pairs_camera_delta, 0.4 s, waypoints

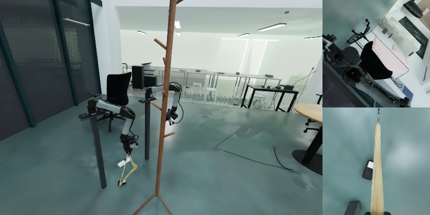R -327 474 1413, 11 85 51, 56 38 -74, 12. L 19 157 1488, -48 59 -65, 51 -42 -76, 59. Camera 1417, 5 -92 -38

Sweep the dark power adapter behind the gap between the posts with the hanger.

R: position x=+27 y=+5 z=-17 rotation rx=+0.4 ry=+9.1 rz=+2.1 grip=-12 | L: position x=+0 y=+0 z=+0 grip=+1
